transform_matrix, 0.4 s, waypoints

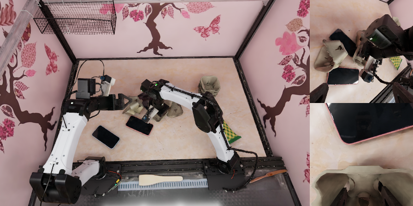R 301 9 40, -2 1 -100, 68 74 -1, 48. L 269 178 238, 42 -64 -64, -31 -77 56, 92. Camera -126 47 917, 49 -2 -87, -4 -100 0
right matrix: -0.737 0.675 -0.023 0.301 0.675 0.737 0.012 0.009 0.025 -0.007 -1.000 0.040; gripper: 0.048
left matrix: 0.852 -0.307 0.424 0.269 0.040 -0.769 -0.638 0.178 0.522 0.560 -0.643 0.238; gripper: 0.092

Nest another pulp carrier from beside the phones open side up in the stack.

right matrix: -0.738 0.675 -0.024 0.299 0.675 0.738 0.010 0.010 0.025 -0.009 -1.000 0.067; gripper: 0.064
left matrix: 0.851 -0.309 0.426 0.269 0.040 -0.769 -0.637 0.178 0.524 0.559 -0.642 0.238
